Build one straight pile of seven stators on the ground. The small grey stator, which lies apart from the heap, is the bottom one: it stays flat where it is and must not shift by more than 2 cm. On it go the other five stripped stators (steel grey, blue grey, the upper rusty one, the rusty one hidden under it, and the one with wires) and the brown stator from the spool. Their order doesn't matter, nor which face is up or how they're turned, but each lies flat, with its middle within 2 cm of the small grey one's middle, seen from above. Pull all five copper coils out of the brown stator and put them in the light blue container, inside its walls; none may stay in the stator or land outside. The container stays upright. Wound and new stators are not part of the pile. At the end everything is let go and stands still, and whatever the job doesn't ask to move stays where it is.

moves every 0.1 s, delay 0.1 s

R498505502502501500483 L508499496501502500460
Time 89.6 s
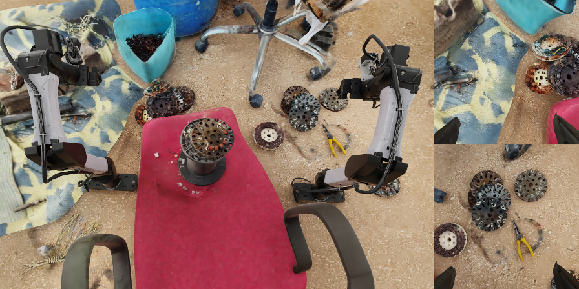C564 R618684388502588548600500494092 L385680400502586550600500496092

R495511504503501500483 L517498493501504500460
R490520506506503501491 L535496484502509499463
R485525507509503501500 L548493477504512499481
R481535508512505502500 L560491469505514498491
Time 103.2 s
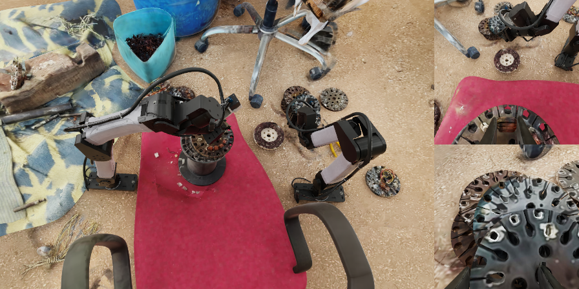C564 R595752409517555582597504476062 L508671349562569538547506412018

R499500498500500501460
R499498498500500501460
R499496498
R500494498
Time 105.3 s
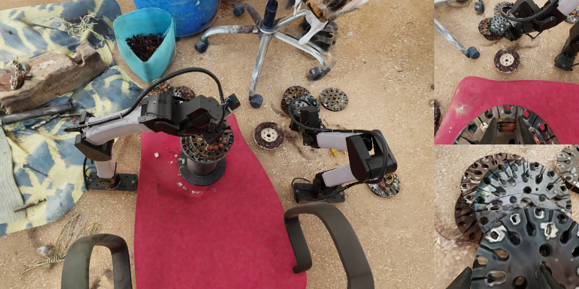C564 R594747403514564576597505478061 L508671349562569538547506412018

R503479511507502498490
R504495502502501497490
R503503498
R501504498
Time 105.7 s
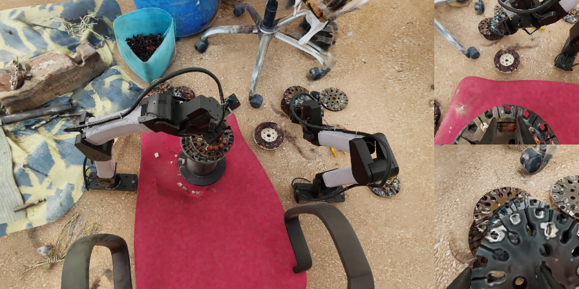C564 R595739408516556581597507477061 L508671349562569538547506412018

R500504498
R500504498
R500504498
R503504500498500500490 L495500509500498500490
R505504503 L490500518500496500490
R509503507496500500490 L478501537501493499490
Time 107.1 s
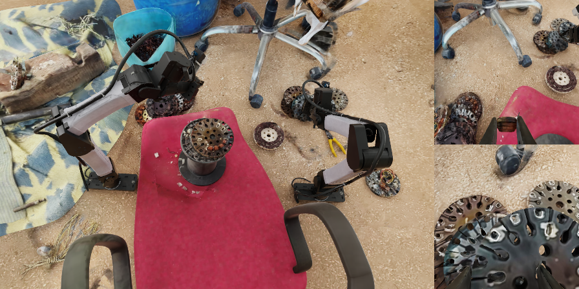C564 R610740417524566572595498470061 L484672395550561561574506433018

R531500531491499500490 L454515563501491498490
R532499532491499500490 L455516561501491498490
R532499532491499500490 L456518560501491498490
R530504531492499500490 L458522561501491499490
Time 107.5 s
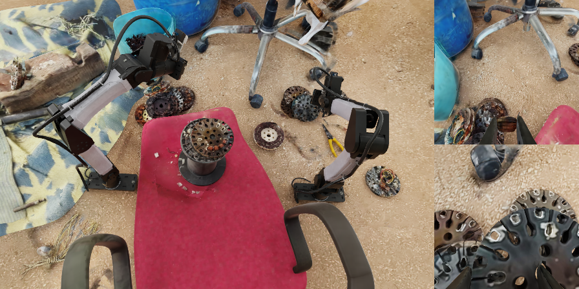C564 R622741426528573563594492468061 L468675420541556572585505447018

R528509530492499500490 L460530562499491500490
R520517525493498501490 L461538564497491501490
R515524520495498502490 L461539565497491500490
R507526514496498502490 L461535565498490499490
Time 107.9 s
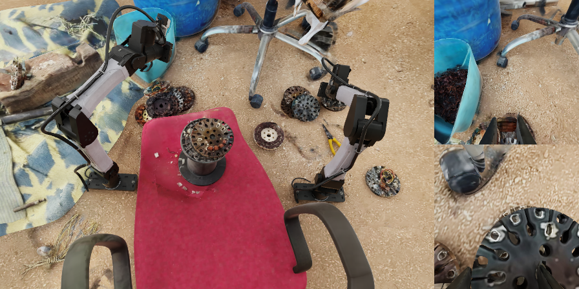C564 R632744435530577556594487467061 L453680444531552580592504461018

R503525511498499503490 L462527566499490498490
R500521510 L462519567501490497490
R500517510 L462513568503489496490
R500514508 L461514568503488495490
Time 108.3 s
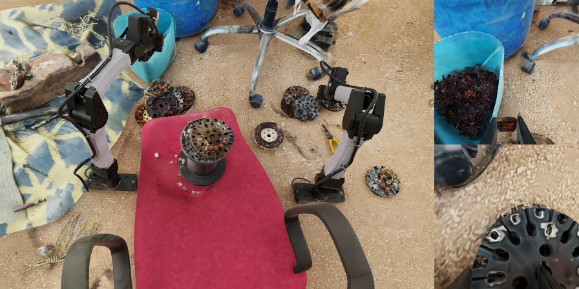C564 R633752437530579554594486468061 L439691467519552583597503475018

R500515505 L461516569503488495490
R499512503 L465530565500489496490
R499508502 L469542560498490496490
R498508501499499503490 L480559544493493497490
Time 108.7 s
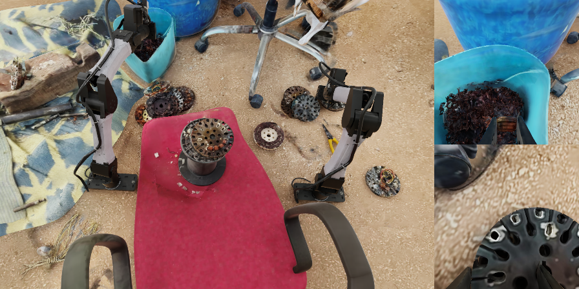C564 R634754439530578555594486468061 L426698491510548587599501488018

R498508501499499503490 L489572531490496499490
R498508501499499503490 L495568520489498499490
R498508500498499503490 L497559514491498500490
R498507500 L497541510494499499490
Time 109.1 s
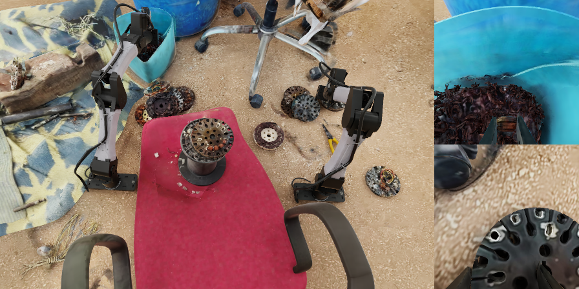C564 R634755439530578555594487468061 L423721502506557582600501492018

R498506500 L496528507495499499490
R498505499 L495514504497499498490
R498505498 L494506503
R498505498 L494503501
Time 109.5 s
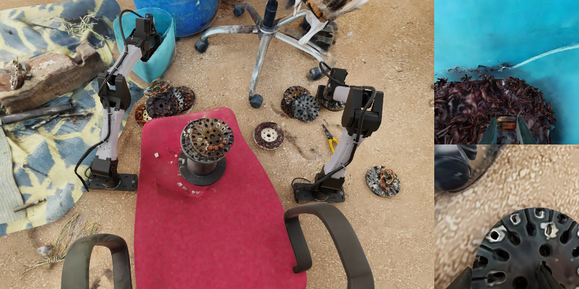C564 R634755440529578555594487468061 L424730504505560580600501492018

R497505498 L495503501
R498505498 L496505500
R498505498 L496505500
R498504498 L496505500
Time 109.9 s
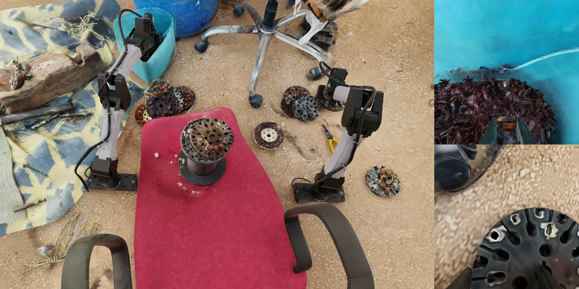C564 R634755440529578555594487468061 L423729504505560580600501493018

R498504498 L497505500
R499504498 L500504499
R499504498 L501502499
R499504498 L502500499
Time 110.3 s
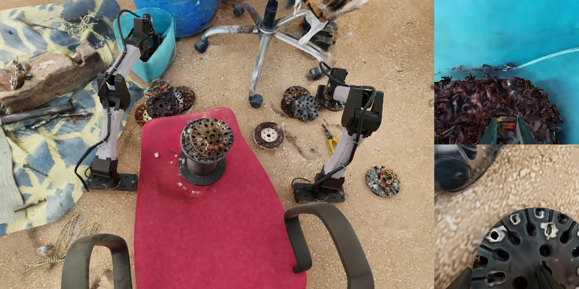C564 R634755440529578555594487468061 L422730504505561579600500494018

R499504498
R499504498
R499504498
R499504498
R499503498
R499503498
R499503498
R499503498
R499503498
R499503498
R499503498
R499503498
R499503498
R499503499
R497499500500500500516 L500500500500500501514
R496494501500500500516 L500500500500500501513
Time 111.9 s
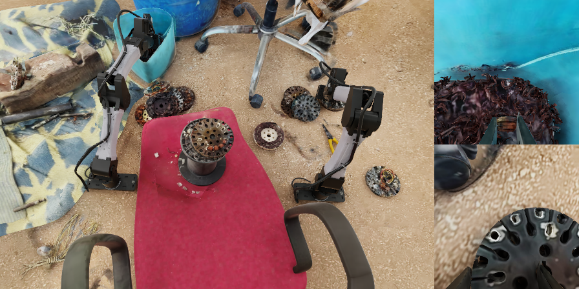C564 R634755440529578555594487468061 L422730504505561579600499494019

R496490501500500500514 L499490497501500500510
R495488500 L499480495503500500500
R496483501 L499457490506500499500
R497478501 L499424488512500498500
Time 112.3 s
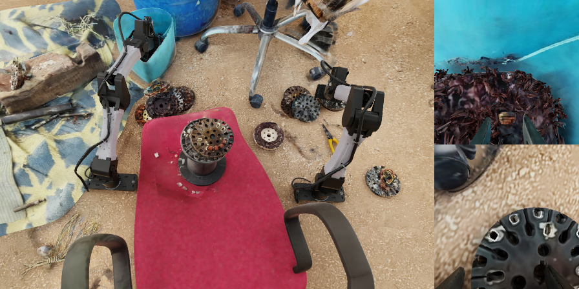C564 R634754440528580554594488468075 L422734503505564577600500494030

R495468501503500498500 L502397479515502497500
R493457501504500498500 L504386473517503497500
R483453497508500499500 L514399456514509498500
R474453496512499499500 L525420442510515500500
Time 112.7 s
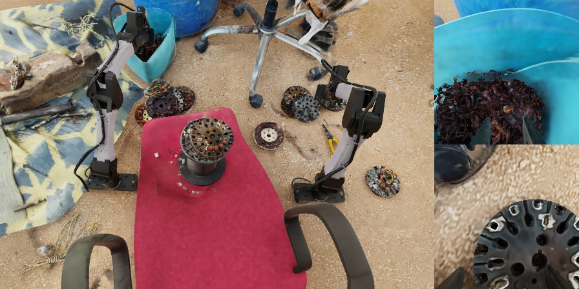C564 R633752438527582551594489469075 L421711496506556583600498494030

R462465486513498501500 L535446429504521502500
R456482477511498502500 L541461425502524503500
R452492470510498503500 L541466424502526504500
R450493469511499503500 L541467423502527504500
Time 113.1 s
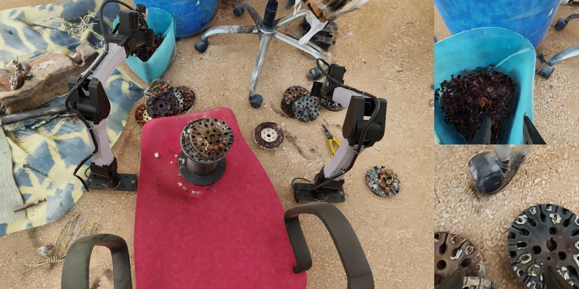C564 R622743435522575562596495472075 L430696474520555581597499476030

R453491470511500503500 L539467421501527504500
R457490471511500503500 L539467420501527503500
R466492474510502502500 L539468421502527503500
R472494475509503502500 L539470421502526503500
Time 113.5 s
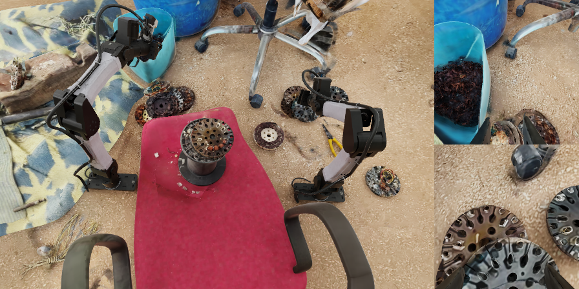C564 R604742427513569571597504478075 L442689449538559571588501452030

R481501481507504500500 L538472421501526503500
R488507486506504500500 L536473421501526503500
R497509490504505498500 L535474421501526502500
R502512492501505498500 L535474421501525502500
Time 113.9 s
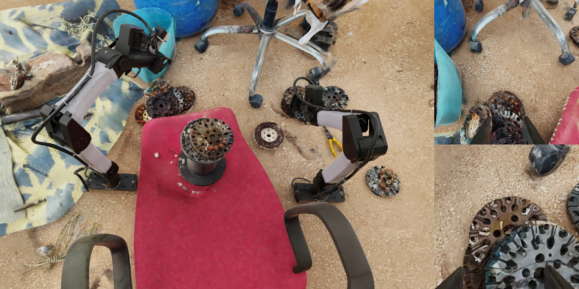C564 R596743423510564576597509480075 L455682424553563557572502431030

R504512492500504497500 L534474421501525502500
R504510492499503497500 L534471423502525501500
R504506491499503496500 L534467424503524499500
R504505492500503496500 L533466423503524498500
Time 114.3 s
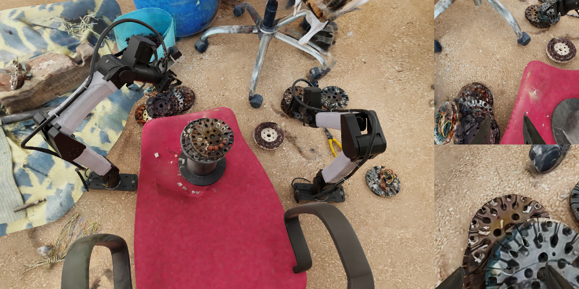C564 R596744423510563577597510479075 L467680398561570537551501414030

R504504492500503496500 L532469423502524498500
R504505492499503496500 L531473424502523498500
R503503494499503497500 L531478424501522498500
R502500497 L531484425499521499500
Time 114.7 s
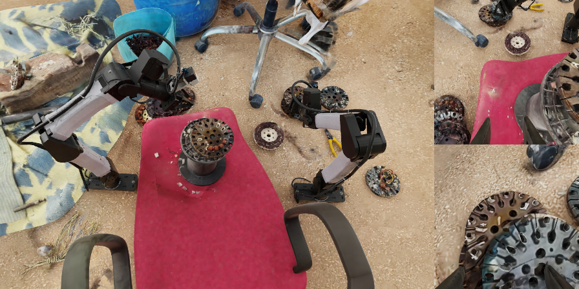C564 R596745422512564576597508477075 L479675371568571517524500403030

R502500497 L531489430498519500500
R501499498 L532493433498518501500
L527497443498513501500
R499497500 L523499451499509500500
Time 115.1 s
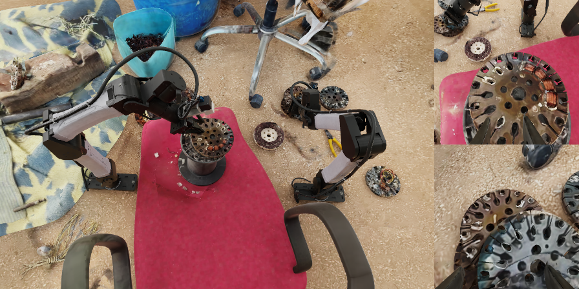C564 R597746421515564576597506476075 L490674345568573496498497400030

R499498500 L516501466500504499500
R499497501 L513500477
R499497501 L509497490501498497500
R499498500 L505499497500497498500
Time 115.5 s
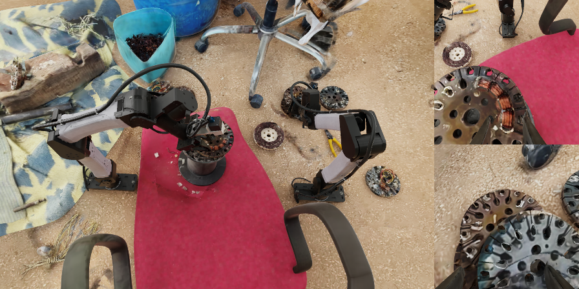C564 R597746421515564576597507475075 L495675333567574490490496401030

R499497501 L503500501
R499498501 L503500501
L502500501
L502499501
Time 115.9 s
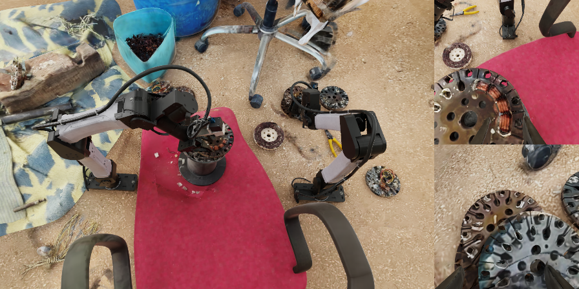C564 R597746421515563576597507475075 L496675333568573491491496400030

hold
hold
hold
hold
